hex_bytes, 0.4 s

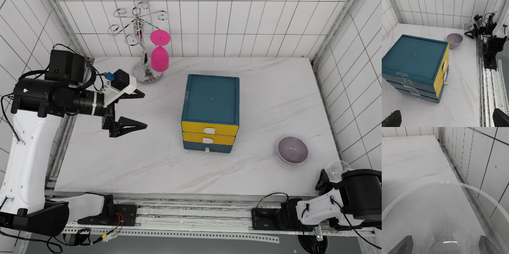R 505 843 262, 23 27 93, 97 0 -24, 70. L -140 499 328, 86 49 13, 16 -1 -99, 93. Camera 870, -2 87 49, 100 2 0

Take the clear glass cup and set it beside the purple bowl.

8107F17FE81681E7EF486800800800800800800000
